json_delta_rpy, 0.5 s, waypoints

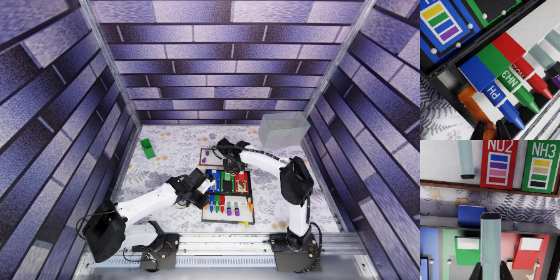R 326 -56 84, 23 -6 -97, 4 -100 7, 16. L 154 87 83, 8 -45 -89, -62 -72 30, 14. Camera -143 68 886, 65 0 -76, 0 -100 0

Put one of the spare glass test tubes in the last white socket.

{"right": {"position": {"x": -216.0, "y": -35.8, "z": 23.5}, "rotation": {"roll": -5.4, "pitch": 15.5, "yaw": -3.8}, "grip": 0.00}, "left": {"position": {"x": 0.0, "y": 0.0, "z": 0.1}, "grip": 0.00}}
